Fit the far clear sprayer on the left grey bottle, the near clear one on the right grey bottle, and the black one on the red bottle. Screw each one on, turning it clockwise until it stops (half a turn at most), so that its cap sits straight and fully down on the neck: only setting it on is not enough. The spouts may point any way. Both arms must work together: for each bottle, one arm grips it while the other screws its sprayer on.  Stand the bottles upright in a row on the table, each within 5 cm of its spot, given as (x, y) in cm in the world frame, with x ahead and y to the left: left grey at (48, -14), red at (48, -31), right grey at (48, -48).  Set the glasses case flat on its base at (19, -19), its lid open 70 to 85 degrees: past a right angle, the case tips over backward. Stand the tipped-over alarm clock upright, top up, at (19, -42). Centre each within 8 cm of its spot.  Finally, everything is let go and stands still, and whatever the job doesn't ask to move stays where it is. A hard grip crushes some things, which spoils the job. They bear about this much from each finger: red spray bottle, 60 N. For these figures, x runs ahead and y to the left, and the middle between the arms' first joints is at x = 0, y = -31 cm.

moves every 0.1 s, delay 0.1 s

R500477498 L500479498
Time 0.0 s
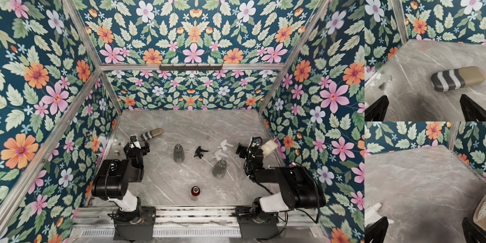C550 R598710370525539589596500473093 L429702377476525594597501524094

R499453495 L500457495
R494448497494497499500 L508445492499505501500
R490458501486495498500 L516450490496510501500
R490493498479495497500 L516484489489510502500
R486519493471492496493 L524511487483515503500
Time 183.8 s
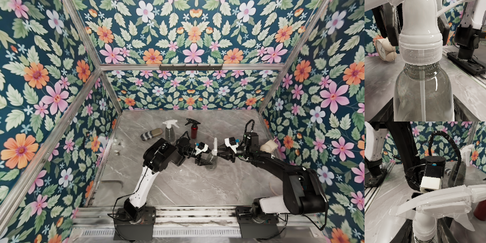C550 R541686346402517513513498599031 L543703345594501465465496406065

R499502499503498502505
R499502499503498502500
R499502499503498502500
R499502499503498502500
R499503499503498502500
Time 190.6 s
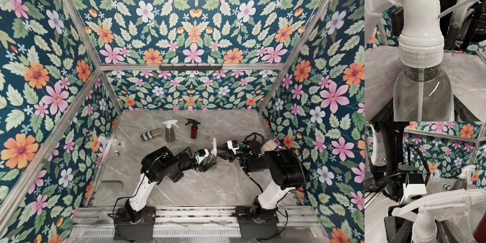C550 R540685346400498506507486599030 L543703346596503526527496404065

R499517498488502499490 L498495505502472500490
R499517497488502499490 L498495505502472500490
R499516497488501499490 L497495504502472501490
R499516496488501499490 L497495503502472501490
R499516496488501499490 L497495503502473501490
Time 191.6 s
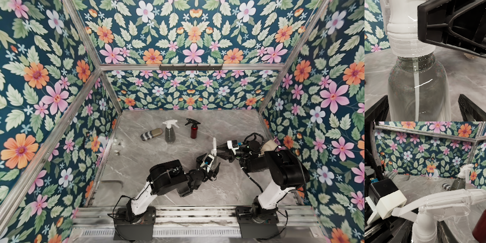C550 R540685347400498508509487599030 L543706347565508576576500435089

R499516496489501499490 L502482503505498495500
R499516496489501498490 L503480503505499495500
R499516496489500498490 L504479502505508494500
R499516496488500499490 L505479502505516494500
R499516496488500499490 L506478500505524494500
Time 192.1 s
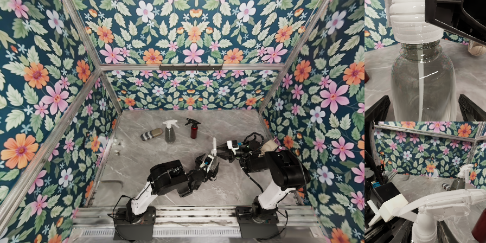C550 R540685347400498509509487599030 L542708347564510576576501436090

R499516496488500499490 L508475499506528492500
R499516496488500499490 L512469494506531490500
R499515496488500499490 L513466491507532490500
R499515496488500499490 L512465490508532490500
R499515496488500499490 L511465489509533490500
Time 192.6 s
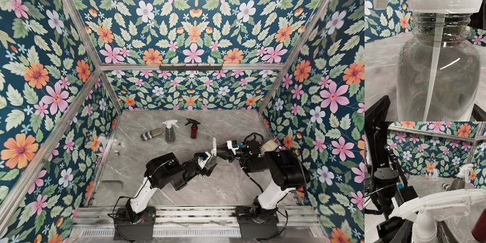C550 R540685347400498509509487599030 L542711349583514555556496417090

R499515495488500499490 L511465488509533490500
R499515496488500499490 L512465488509534490500
R499515495488500499490 L512467488510534491500
R499515495488500499490 L510472486509535492500
R499515495488500499490 L508478485508535493500
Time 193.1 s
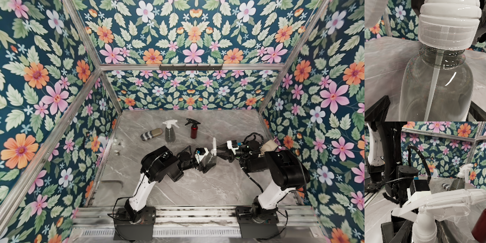C550 R540685347400498509509487599030 L542706349597509524525491404090

R499515496488500499490 L506483485508534494500
R499515495488500499490 L505484485508534494500
R499515495488500499490 L503484485508534494500
R499515495488500499490 L501484486508534494500
R499515495489500499490 L499485486508534495500
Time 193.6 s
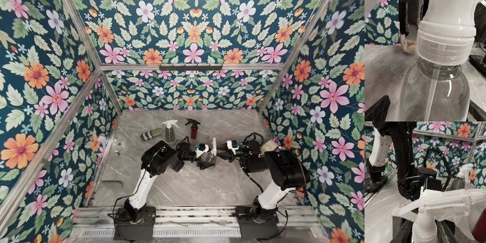C550 R540685347400498509509487599030 L544705348599505485486489402090

R499515495489500499490 L498487487508525495492
R499515495488500499490 L497489488507517495492
R499515495488500499490 L497491490508510495484
R499515495488500499490 L498491495508507495484
R499515495489500499490 L499488498509505495484
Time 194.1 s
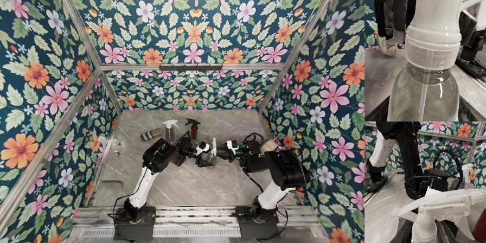C550 R539686347400498509509487599030 L543704346595504468469488406074

R500515496489500499490 L500488495509505495484
R500515496489500499490 L500488495509505494484
R500515496489500499490 L500488495509505494484
R500515496489500499490 L500488496509505494492
R500515496489500499490 L499488496509505494492
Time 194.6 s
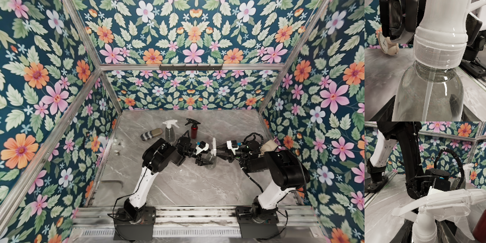C550 R539686347400498509509487599030 L543704346595504468469487406066

R500515496489503499490 L500488497510497495492
R500516496488505499490 L500488497510490495490
R500517496488508498490 L500488499510482495490
R501517497488509498490 L501488500510478496490
R501517498488510498490 L501488501510477496490
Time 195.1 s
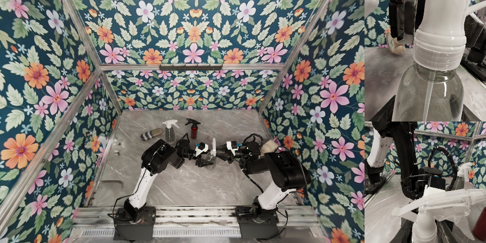C550 R539686346401498512513488599030 L543704346598505480481488403066

R502517500489511498490 L502488503510476497490
R502518501489512498490 L502488505510475497490
R502518503488513498490 L502488505510473497490
R502519504488513498490 L502488507510472498490
R502520505488514498490 L501488508510472499490
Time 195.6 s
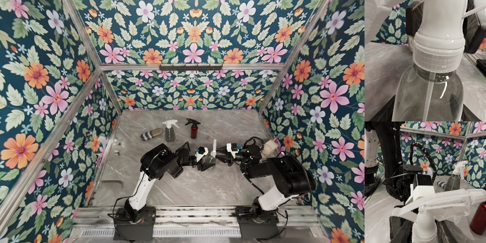C550 R539686345402499520520489597030 L543704345599505509510489401066

R502521505488514498490 L501488508511472499490
R501522505488514497490 L501488507511472500490
R501523504487514497490 L500488507511472501490
R501524503487513497490 L499489506511472502490
R501524502487510497490 L500489504511480502490
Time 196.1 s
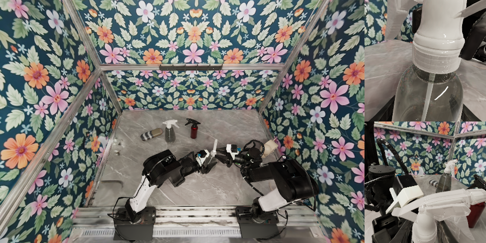C550 R539686346405498532532489594030 L543704347590505543543489410066

R501524501487507497490 L500489503510488503490
R501524500486505498490 L501489501510495503490
R501524499486504498490 L502489500510498503490
R501524499486504498490 L503489499510499503490
R501524499486504498490 L503489499510500503490
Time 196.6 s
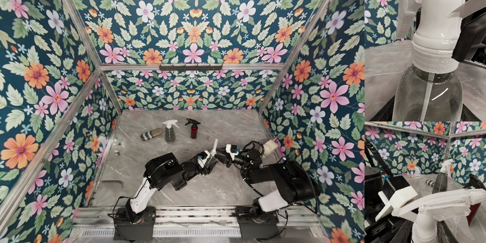C550 R539686346407498536536488592030 L543704348584505554554489417066

R501524499486504498490 L503489499510500503490
R501524499486504498490 L503489499510500503490
R501524499486504498490 L503489499510500503490
R501524498486504498490 L503489499510500503490
R502524498486503498490 L503489499510500504490
